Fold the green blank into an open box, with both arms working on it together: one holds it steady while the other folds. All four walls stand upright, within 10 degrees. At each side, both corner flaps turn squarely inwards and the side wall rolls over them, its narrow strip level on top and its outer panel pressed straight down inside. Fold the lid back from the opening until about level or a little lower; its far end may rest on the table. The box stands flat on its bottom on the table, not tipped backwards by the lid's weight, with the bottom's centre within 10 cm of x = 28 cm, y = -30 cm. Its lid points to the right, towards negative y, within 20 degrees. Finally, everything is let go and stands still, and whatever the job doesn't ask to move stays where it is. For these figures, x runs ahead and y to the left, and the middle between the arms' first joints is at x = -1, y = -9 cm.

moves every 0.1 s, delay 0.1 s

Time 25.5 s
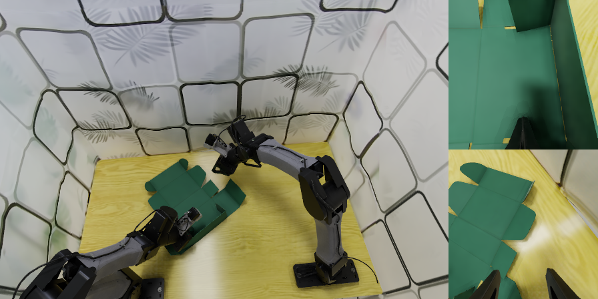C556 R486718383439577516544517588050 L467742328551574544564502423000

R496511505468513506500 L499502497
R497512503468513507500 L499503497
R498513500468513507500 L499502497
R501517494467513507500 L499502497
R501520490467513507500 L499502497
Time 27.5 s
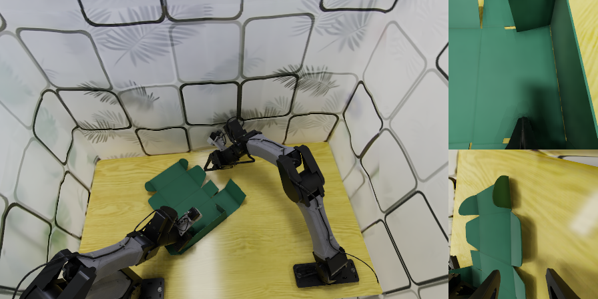C556 R480734387430571492563566542050 L467742328551574544564502423000

R506508493494499501500 L499502497
R506506495496499500500 L499503497
R505503496 L499503497
R503502497 L499502497
R502501497 L499502497
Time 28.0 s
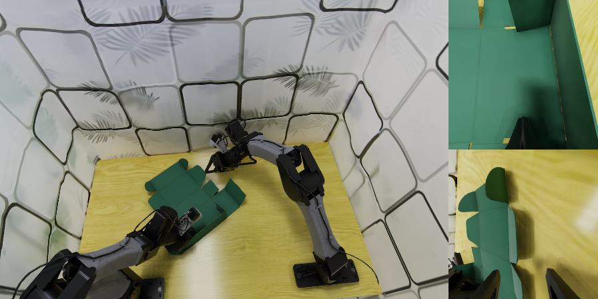C556 R481736386429570489562568539050 L467742328551574544564502423000

R502502497 L499502497
R501501498 L499502497
L499502497
L499502497
L499503497
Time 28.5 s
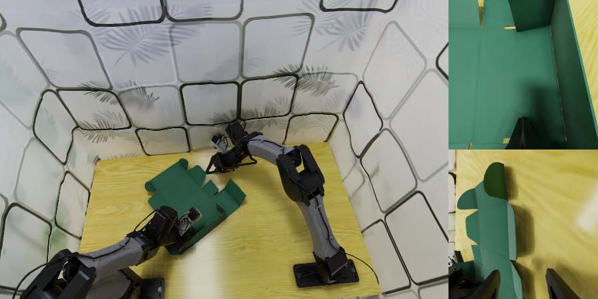C556 R482736385430570488562568539050 L467742328551574544564502423000

L499503497
L499502497
R485501500500499500495 L499502497499501500506
R470502500501497500495 L499503497
R458502500501496501500 L499504497
R462497500501497501492 L500503497
R473493499501499501495 L500502497
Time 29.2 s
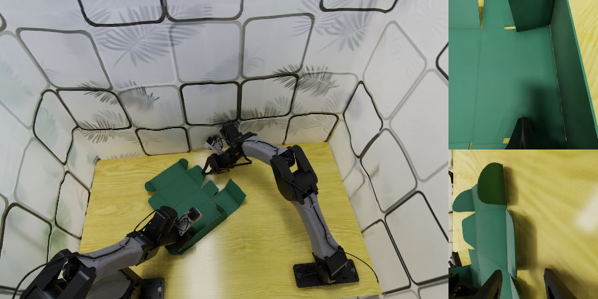C556 R474740384431570485560568542042 L467742328551574544564502423000

R488491503501501500492 L500502497
R494492506501502500492 L500502497
R495493507501502500492 L500502497
R495493507501502500492 L500502497
R495493506501503500492 L500502497
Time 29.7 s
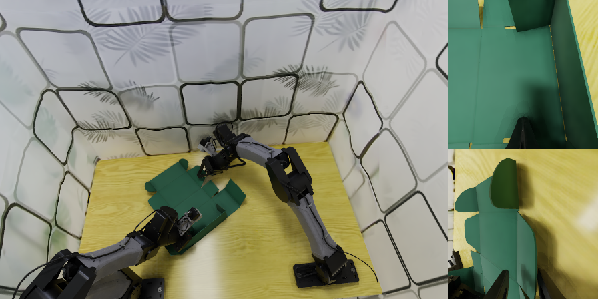C556 R471740383431570483559568543029 L467742328551574544564502423000

R495493506501503500492 L500502497
R495493506501502500492 L500502497
R495493506502502500492 L500502497
R496494505502501500492 L500502497
R499499502501501499493 L500502497
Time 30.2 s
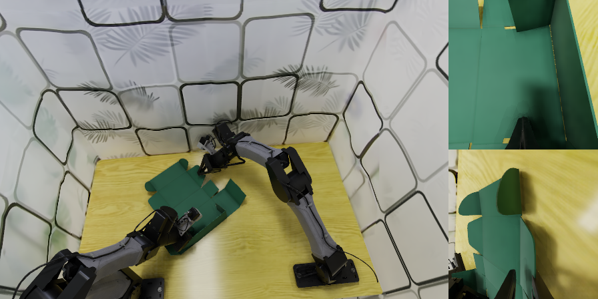C556 R471738385430570485560569542014 L467742328551574544564502423000

R500500501501501500494 L500502497
R500500501501500500495 L500502497
R500500501501500500495 L500502497
R500499501501500500495 L500502497
L500502497
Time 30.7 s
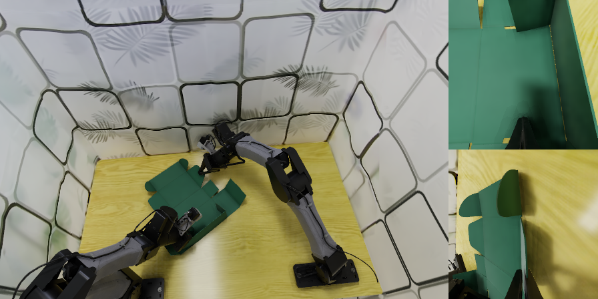C556 R470737384430569484559569541002 L467742328551574544564502423000

R501501501 L500502497
R501501502 L500502497
R501501502 L500502497
R501498501499500498506 L500502497
R501495501496500496500 L500502497
R502492500494500494500 L500502497
R503491499492500494500 L500502497
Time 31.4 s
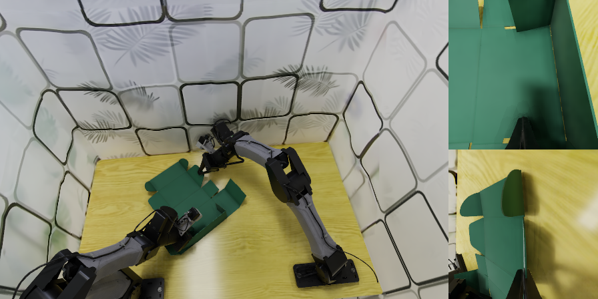C556 R470736384433572483562568540002 L467742328551574544564502423000

R504490498492500494500 L500502497
R505490496491500494500 L500502497
R507490494491500494500 L500502497
R508490493490500494500 L500502497
R510489490489500494500 L500502497
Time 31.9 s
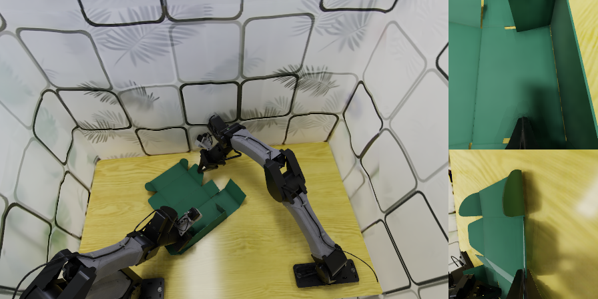C556 R470733384438575477567565535002 L467742328551574544564502423000

R512489487488500493500 L500502497
R515490484488501493500 L500502497
R516491482488501493500 L500502497
R516493481489500494500 L500502497
R517493479489500495500 L500502497
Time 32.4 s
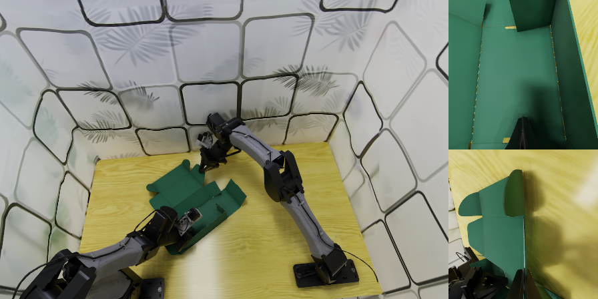C556 R472730382443577473571563530002 L467742328551574544564502423000

R518494478489500495500 L500502498
R518494478489500495500 L500502498
R518494477489500495500 L500502498
R518495475490500495500 L500502498
R519495474490499495500 L500502498
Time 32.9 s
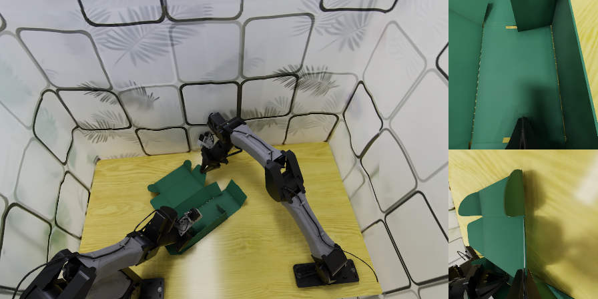C556 R474729381443578472572563529002 L467742328551574543563502423000

R519497474490499495500 L500502498
R516500477490499496500 L499502498
R515501479491499496500 L499502498
R513502482492499496500 L499502498
R511503483492499496500 L499502498
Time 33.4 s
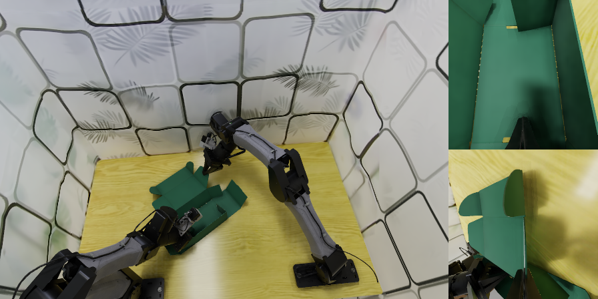C556 R476727378444578471573563527002 L467742328551574543563502423000

R511503484492499496500 L500502498
R511503484492499496500 L499502498
R510503484493499496500 L499502498
R510503484493499496500 L499502498
R510503485493499496500 L500502498
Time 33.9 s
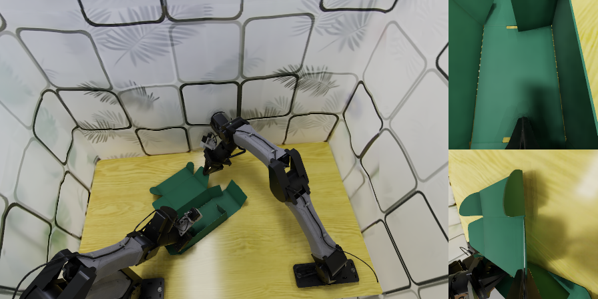C556 R477727377444577470573563527002 L467742328551574543563502423000

R509504486493499496500 L500502498
R509504486493499497500 L499502498
R508504487494499497500 L499502498
R507504488495499497500 L499502498
R506504489495498497500 L499502498
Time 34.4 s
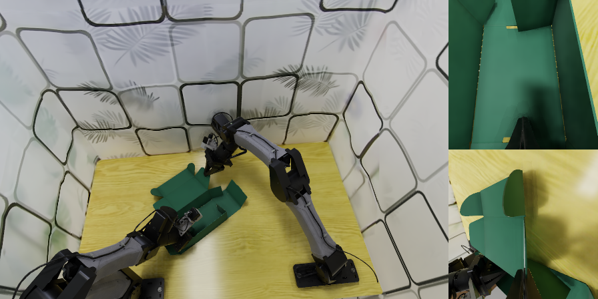C556 R477727377444577469573563525002 L467742328551574543563502423000

R506504490496499497500 L500502498
R506504491496499497500 L500502498
R505504492497498497500 L500502498
R505504492497498497500 L499502499
R504503493497498498500 L499502499
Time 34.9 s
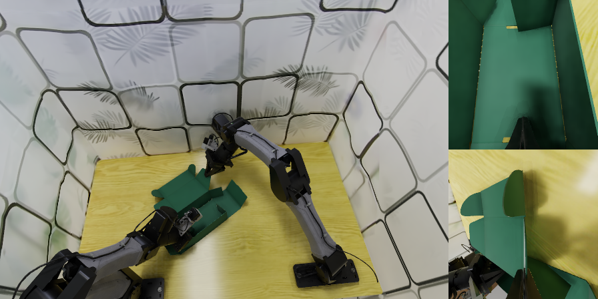C556 R478727375445577467574563524002 L467742328551574543563502423000

R503503495 L499502498
R502503496 L500502498
R501503497 L500502498
R500502499 L499502498
R499502500 L499502499
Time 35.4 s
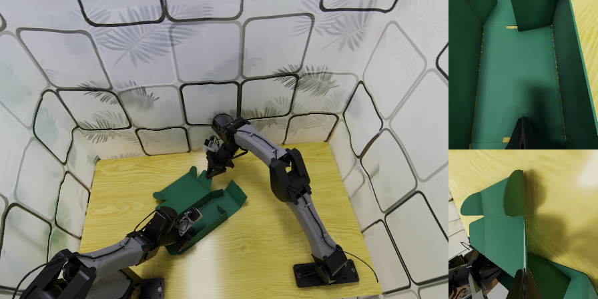C556 R480728374447577465575562523002 L467742328551574543563502423000

R499502500 L499502498
R499502501 L500502498
R499502502 L499502498
R496500506503500502533 L500502498
R493498510504501503533 L499502498
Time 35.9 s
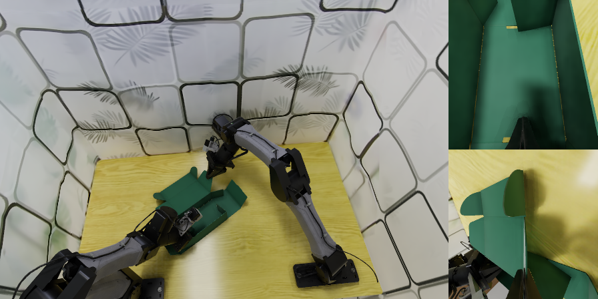C556 R480728374448578465575561524016 L467742328551574543563502423000

R500487513503503503519 L499502498
R507472517502503504500 L499502498
R518456521503504505500 L500502498
R530448523501506505500 L499502498
R531474520504501501495 L499502498
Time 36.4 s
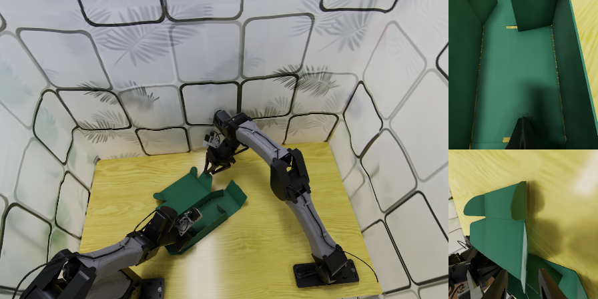C556 R483722380447579469574561529034 L467742328551574543563502423000

R524498515509494499495 L499502498
R515518510513490498492 L500502498
R511528509515489498492 L500502498
R504527505513493499492 L499502498
R495514505513496502492 L499502498
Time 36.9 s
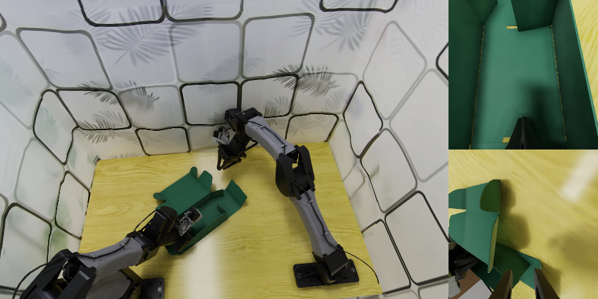C556 R493732382455584470573554543022 L467742328551574543563502423000

R487499503513499505492 L499502498
R481487500512501507492 L500502498
R476480495511502508493 L499502498
R474478494510503509495 L499502498
R474479491509505508495 L499502498
